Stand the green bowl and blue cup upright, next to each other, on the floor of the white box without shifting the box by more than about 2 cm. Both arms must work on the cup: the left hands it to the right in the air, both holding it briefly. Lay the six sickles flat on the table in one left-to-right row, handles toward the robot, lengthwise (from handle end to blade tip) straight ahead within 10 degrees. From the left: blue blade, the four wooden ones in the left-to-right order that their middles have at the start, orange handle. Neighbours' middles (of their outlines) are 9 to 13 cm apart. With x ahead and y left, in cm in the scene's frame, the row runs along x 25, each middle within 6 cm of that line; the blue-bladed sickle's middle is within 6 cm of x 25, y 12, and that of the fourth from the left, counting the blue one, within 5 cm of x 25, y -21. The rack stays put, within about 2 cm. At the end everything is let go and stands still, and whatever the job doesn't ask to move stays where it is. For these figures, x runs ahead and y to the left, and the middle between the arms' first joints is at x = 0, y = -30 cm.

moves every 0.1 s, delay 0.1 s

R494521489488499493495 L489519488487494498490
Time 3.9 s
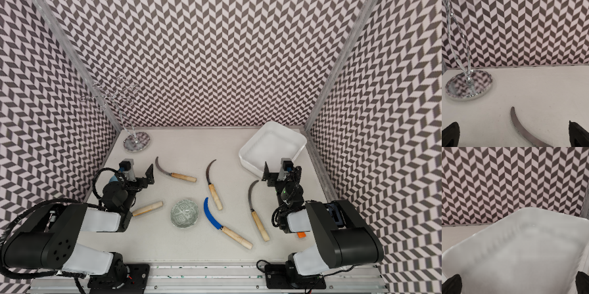C551 R558662358502504600600500498095 L411665358504510599600501496095

R487543478477498487495 L479538476474489496490
R472540465475493483488 L470533466471485494481
R461532457477490482490 L464527461472482494486
R454522452480487483485 L464524457472482494478
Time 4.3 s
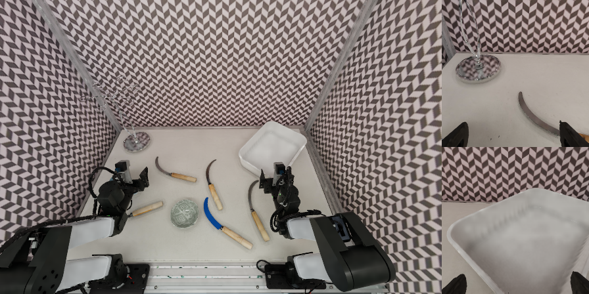C551 R549668350495520598599489508082 L404666352494525597600497506073

R453520450480486483490 L465523455471483494485
R453525450479486482485 L465519453470483494479
R453527450478485482490 L466514452470483493487
R450520454480484484485 L467505456475483494493
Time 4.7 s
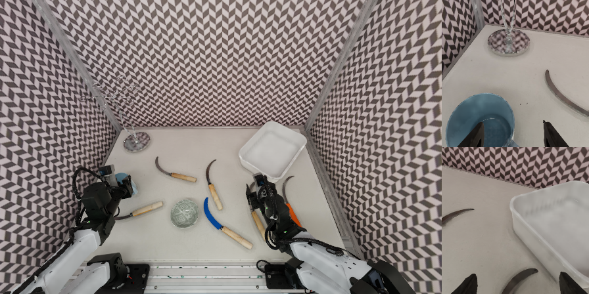C551 R528670334476535590592479533063 L393665340480544588597496524045

R448510456483485487490 L467498460479483494500
R446506456484485489485 L473490473487488497500
R445505456484484489489 L479483485494492499500
R446508455483483488492 L490488492497497500500
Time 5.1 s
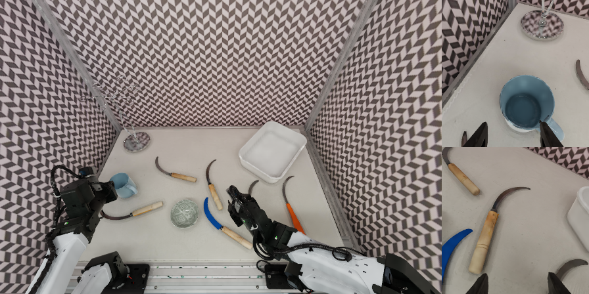C551 R506671318460552575578476558044 L382661331468555577592497540045

R445509453483482487500 L497493496
R443508451483480487500 L500496498
R441507448482479488500 L500495499
R443503453484481490500 L500494500
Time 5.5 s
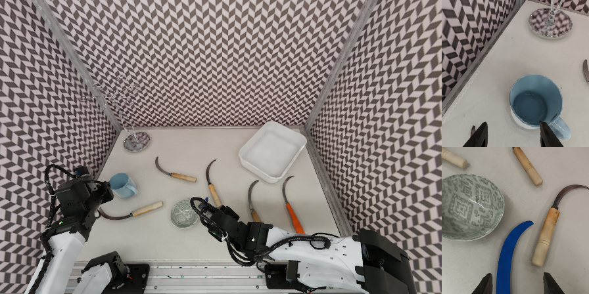C551 R485672303452568555558478578042 L382661330468557575591497541045

R445500457486483492500 L500493500
R455496472492488495500 L500493500
R463493483497491498500 L500495500
R480495493500496499500 L500497500
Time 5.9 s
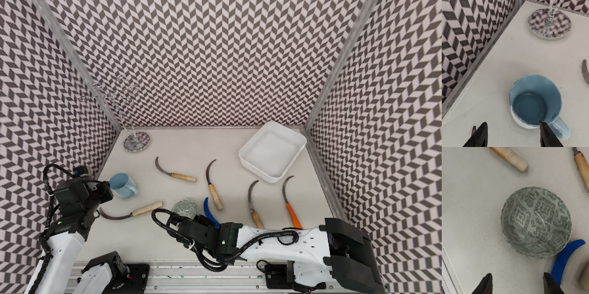C551 R468671293448575541544483588042 L382660330468557576591498540045

R490497496
R497499497
R498499498
R498499499
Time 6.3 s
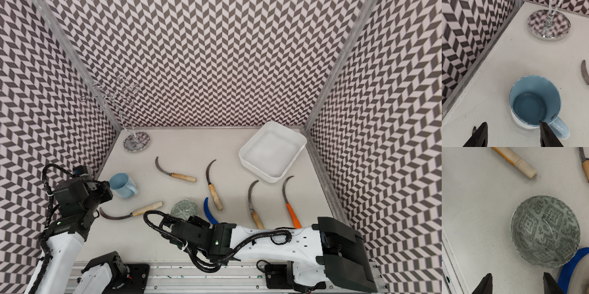C551 R466670292448575540543483589042 L382659330468557576592498540045

R497499499
R497499499
R498499500
hold
hold
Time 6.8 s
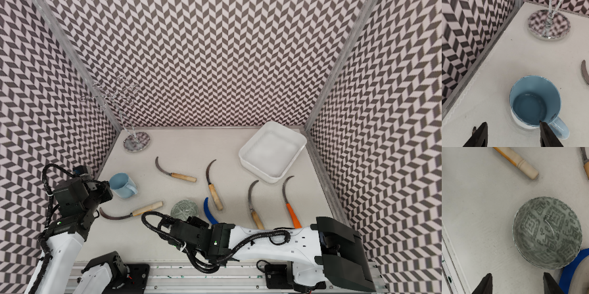C551 R466670292448576540542483589042 L382659330468557576592498540045

hold
R493508505500501499500 L492502510502494498500
R486516509499501497500 L484504519504488496500
R477530515498502494500 L483520527498487495500
R472538518498503493500 L484538530490489493500
R473537519498504494500 L488540527488492494500
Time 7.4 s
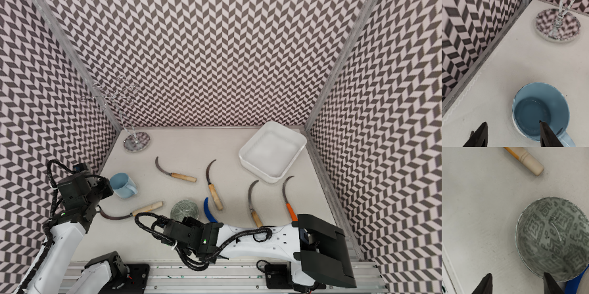C551 R460679295455580539542480589042 L378667336466564569588496548045

R477533518498503495500 L489536523488493495500
R484524515499503497500 L490522518493495497500
R488518513499503498500 L491517515495496498500
R493514510 L493515509495496499500
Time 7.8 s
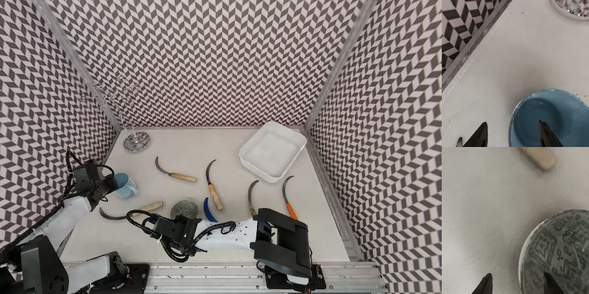C551 R454689299461584539543479588042 L375677343467574559586498551045

R495512509499502499500 L495515506495497499500
R497510508 L499514503495499499500
R497509507499502499500 L502515500494501498500
R499506505 L503513498495501498500
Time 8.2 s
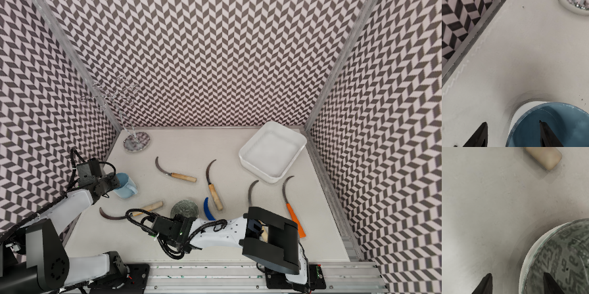C551 R452692301463584539543478587042 L374681345468577556586499551045

R500504504 L503510498496501499500
R502503503 L504509497496501499500
R502503503 L503508497496501499500
R502503503 L503508497497501499500
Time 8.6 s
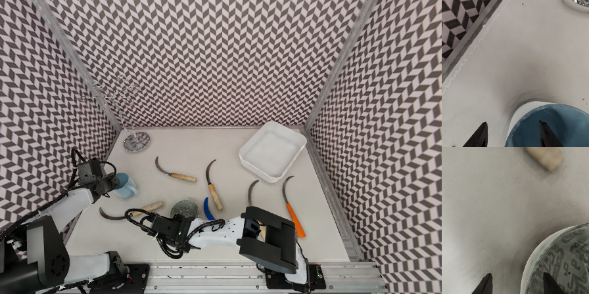C551 R452693301463584539543478587042 L375681345469577555586499551045

R502503503 L503509497497501499500
R501502502 L503508497497501499500
L502507496
L501505497
